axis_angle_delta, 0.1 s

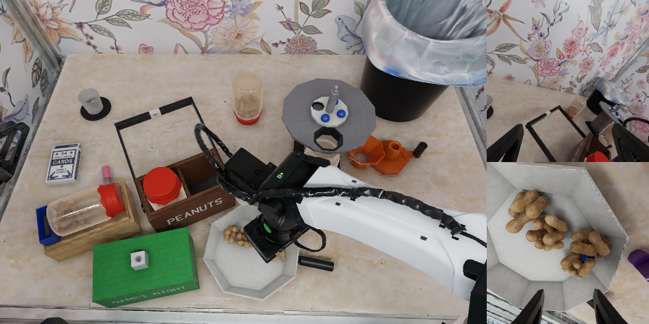R 204 -38 80, 2 4 -100, 63 -77 -2, 51. L 323 392 261, 86 -51 7, -46 -70 55, 92. Camera 3 -1 710, 51 3 -86, 3 -100 -2

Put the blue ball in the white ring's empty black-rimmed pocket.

right position: -0.6 -0.6 -0.2; rotation: -0.87 0.43 -0.25 2.3; gripper: 5.2
left position: 0.0 0.0 0.0; gripper: 9.1
